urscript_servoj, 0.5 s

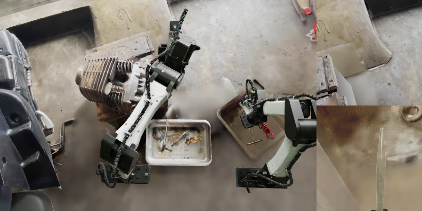R joints 1 124 46 -17 3 -17, 256 -294 -254, -9 -4 -100, 31 -95 1, 4. L joints -29 104 100 -39 -24 -20, 469 106 137, 78 2 -62, 3 -100 0, 36. Camera 75 132 880, 22 3 -97, 3 -100 -2
servoj([0.0132, 2.1627, 0.8056, -0.3048, 0.0443, -0.3051]) # right
rq_move(244) # right
servoj([-0.5065, 1.8202, 1.7417, -0.6754, -0.4109, -0.3545]) # left
rq_move(158) # left

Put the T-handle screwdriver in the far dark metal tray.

servoj([-0.0079, 2.3933, 0.7699, 0.0241, 0.0919, -0.5350]) # right
rq_move(255) # right
servoj([-0.5046, 1.8120, 1.7496, -0.6894, -0.4048, -0.3504]) # left
